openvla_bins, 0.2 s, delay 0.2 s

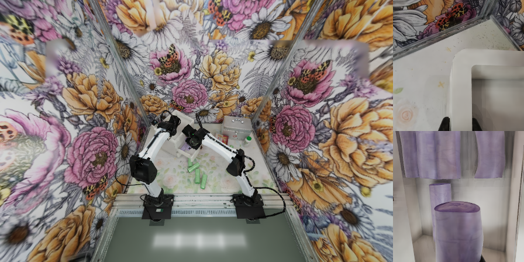R -37 103 842, -20 30 93, 78 63 -4, 22. L -260 23 820, -60 11 80, 50 -72 48, 17. Camera 901, 1 -65 -76

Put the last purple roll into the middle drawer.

124 134 139 128 127 127 28 128 128 128 128 128 128 8
